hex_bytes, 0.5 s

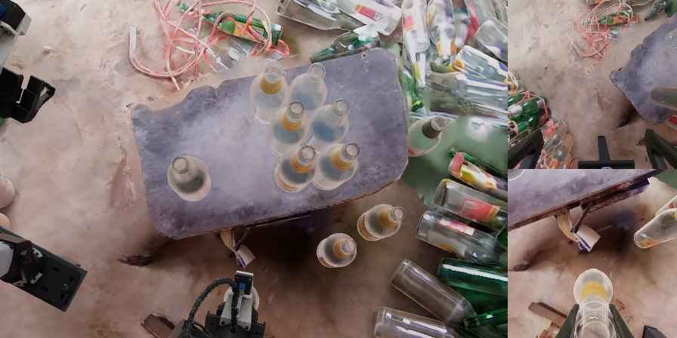R -25 1025 -43, 11 83 54, 98 0 -19, 28. L -345 765 294, 21 89 40, 89 0 -46, 93. Camera 1078, 0 98 20, 100 0 0

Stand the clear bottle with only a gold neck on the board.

AD26B037993F837658FFF800800800800800800000
